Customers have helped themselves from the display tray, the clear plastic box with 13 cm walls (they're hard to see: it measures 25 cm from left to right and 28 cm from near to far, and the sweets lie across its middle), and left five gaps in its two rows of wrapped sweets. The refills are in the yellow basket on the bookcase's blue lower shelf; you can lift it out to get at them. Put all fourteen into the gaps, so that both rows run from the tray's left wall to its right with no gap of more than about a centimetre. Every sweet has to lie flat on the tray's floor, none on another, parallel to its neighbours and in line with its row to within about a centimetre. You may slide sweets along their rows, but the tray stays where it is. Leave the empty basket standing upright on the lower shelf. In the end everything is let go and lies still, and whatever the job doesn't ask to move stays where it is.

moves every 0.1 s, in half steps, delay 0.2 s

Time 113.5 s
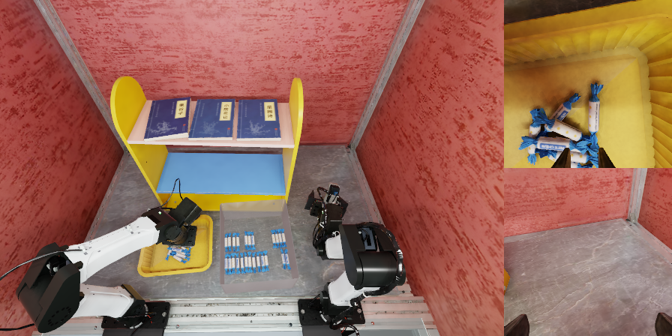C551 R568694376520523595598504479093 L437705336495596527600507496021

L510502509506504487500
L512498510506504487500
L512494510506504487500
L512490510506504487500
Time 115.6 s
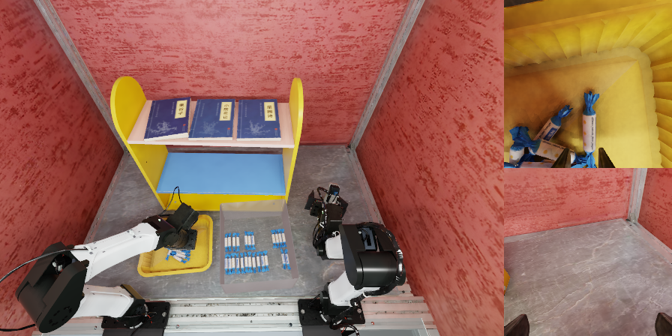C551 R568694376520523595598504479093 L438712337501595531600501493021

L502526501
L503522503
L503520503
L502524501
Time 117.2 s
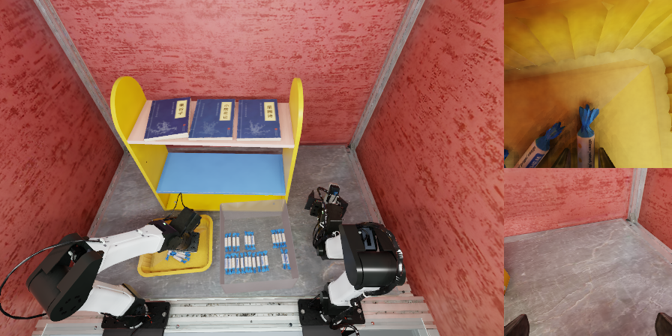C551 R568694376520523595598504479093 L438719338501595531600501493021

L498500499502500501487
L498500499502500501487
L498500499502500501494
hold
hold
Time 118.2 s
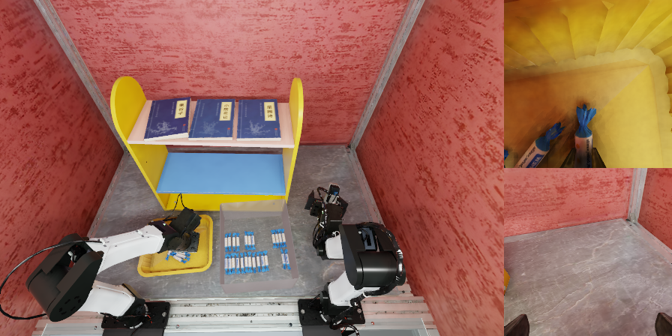C551 R568694376520523595598504479093 L438719338501595532600501493011

L509424499511494491500
L516396495503490497500
L529378482493484502500
L534368471488480505500
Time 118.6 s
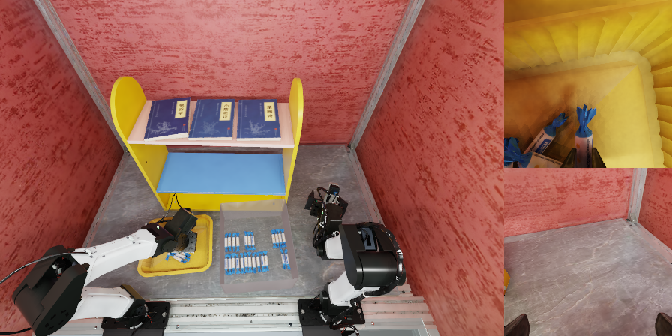C551 R568694376520523595598504479093 L439713337505593536600498494011

L528372452485476508500
L516378442480472511500
L496422453482476511500
L481466467486480512500
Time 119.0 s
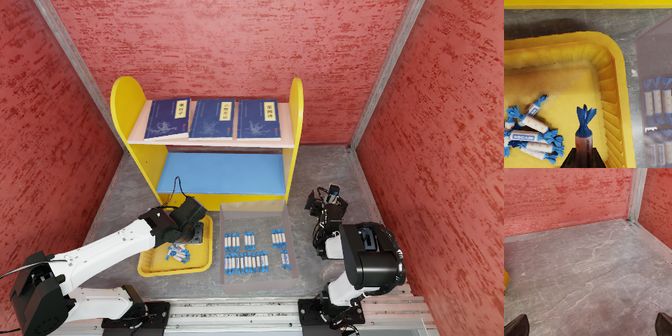C551 R568694376520523595598504479093 L448692335505593536600495498011

L472500475488486513500
L478502485491492510500
L487498494494494506500
L492496498496496505500
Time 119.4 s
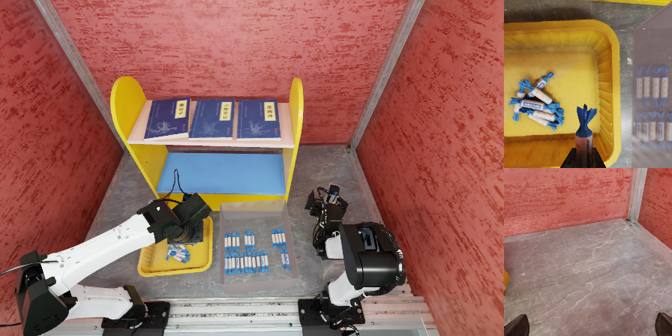C551 R568694376520523595598504479093 L448685331499595531600499506011

L498496499
L501492503
L503492505
L501494503
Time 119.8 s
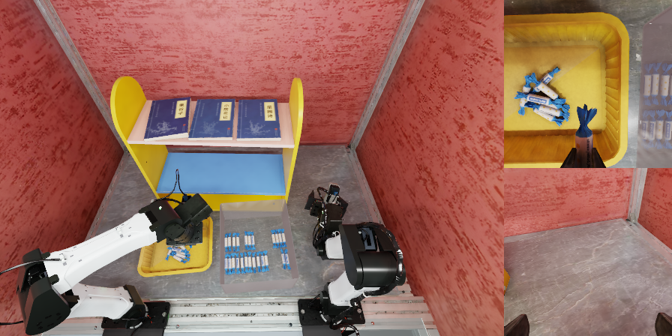C551 R568694376520523595598504479093 L447685330496596529600502508011

hold
hold
hold
L527486508
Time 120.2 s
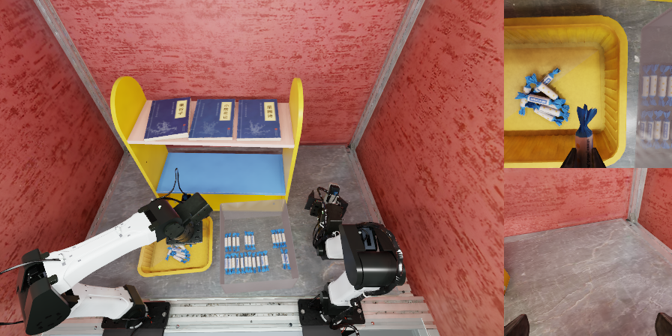C551 R568694376520523595598504479093 L447685330496595530600501508011

L552472514
L570464518
L577476516
L572490512
L570500511498496506500
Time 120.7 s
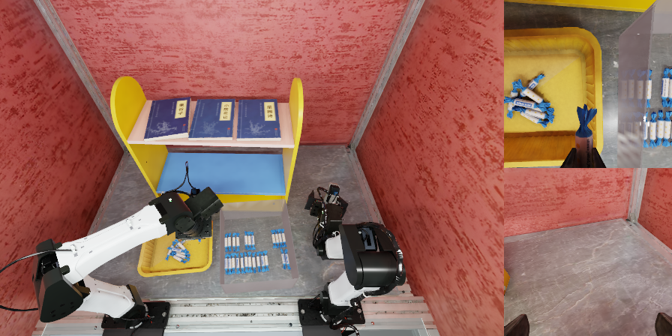C551 R568694376520523595598504479093 L457680334498595531600500507011

L573506514498496506500
L575506515
L572508516
L567524513
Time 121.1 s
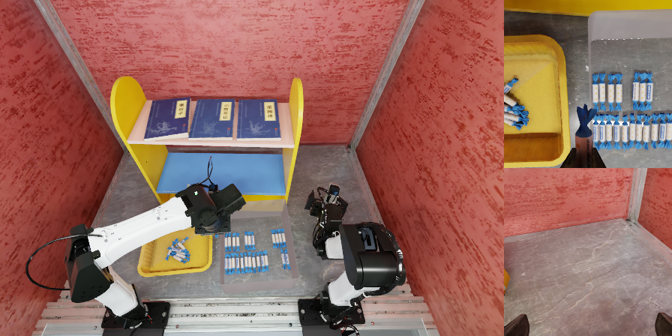C551 R568694376520523595598504479093 L470679336497595530600501507011

L563540511501498504500
L556550509500498506500
L545566510
L536576511
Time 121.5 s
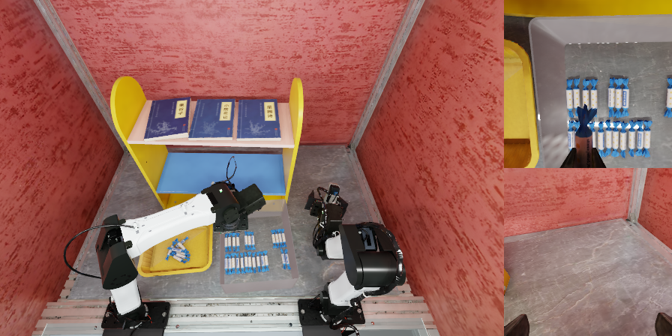C551 R568694376520523595598504479093 L482683339495595530600503507011

L526580510
L515592505
L510596501502498501500
L508590500
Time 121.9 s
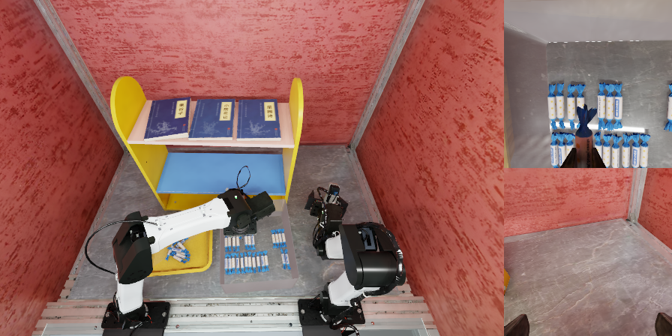C551 R568694376520523595598504479093 L487693340493595530600505508011

L510570503
L508558502
L506550502
L503548499
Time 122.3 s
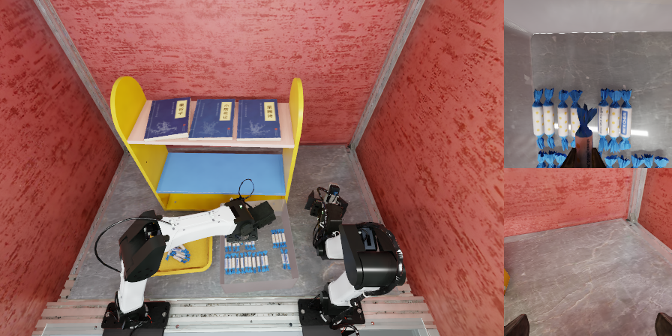C551 R568694376520523595598504479093 L487705340492595530599505509011

L501546498
L497542497
L495538494
L495538494
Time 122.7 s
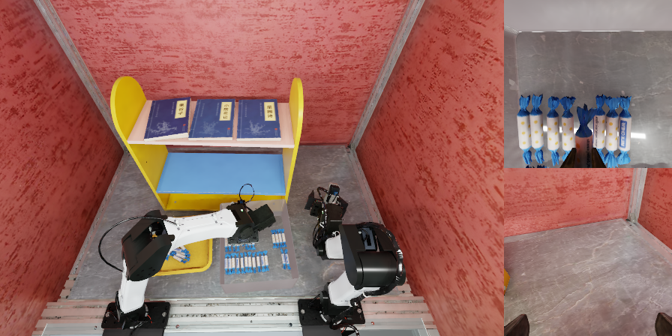C551 R568694376520523595598504479093 L488710341494595531599504509011

L495538494
L494538494
L494532494
L494524494
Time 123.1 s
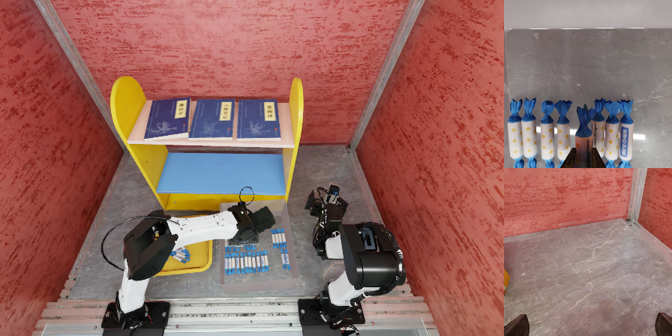C551 R568694376520523595598504479093 L488713341494595531600503509011

L494520494
L492520493
L492520493
L490520493498502506500
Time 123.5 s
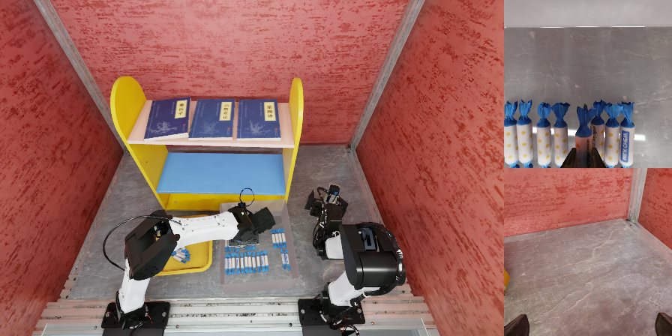C551 R568694376520523595598504479093 L488714341494595531600503509011

L492516493498502506500
L495510494
L499504497
hold
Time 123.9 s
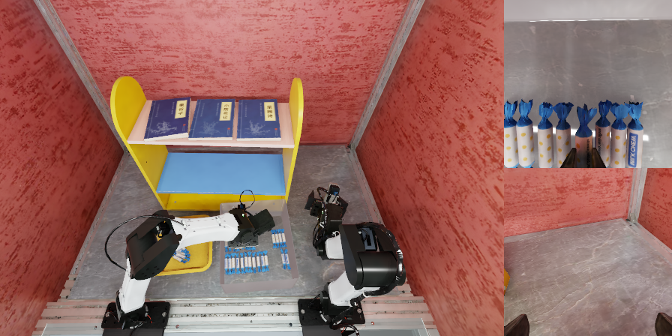C551 R568694376520523595598504479093 L488716340493595531599505509011

hold
hold
L500496500500500500510
L500492500501500498510
L502474501504500495507
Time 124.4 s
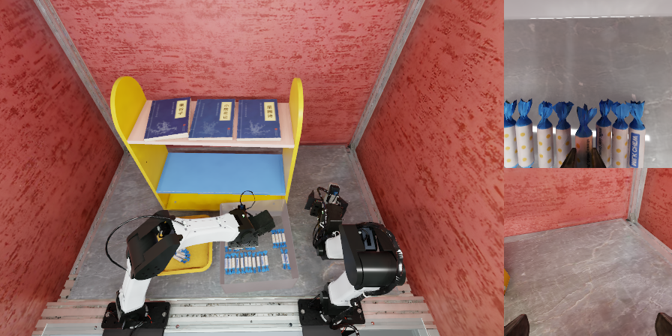C551 R568694376520523595598504479093 L487717340492595531599505509012

L502456501505500489500
L502414501500512500500
L504372501495522509500
L504342501490532518500
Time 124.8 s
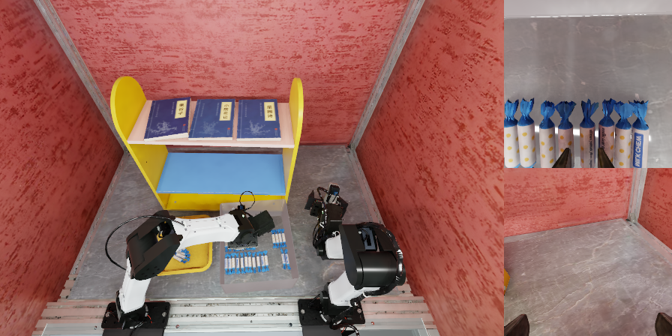C551 R568694376520523595598504479093 L487716340492595531599506509020

L490336497488538526500
L455370484483544534500
L428404475479546540500
L416442474482552532500
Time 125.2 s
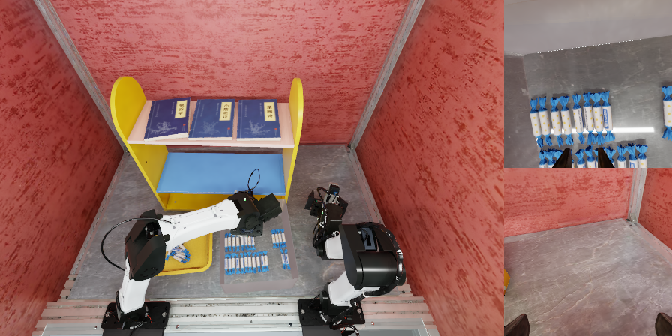C551 R568694376520523595598504479093 L492694343493595532600509495020

L420450481484554516500
L426450489488556498500
L435446492492558487500
L445456493492560479500
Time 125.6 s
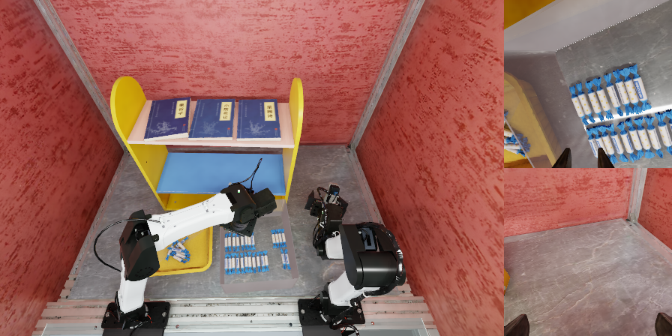C551 R568694376520523595598504479093 L481688340485595526593523470020

L451468495493562475500
L453476496493564475500
L454478498494564473500
L457478497496566472500
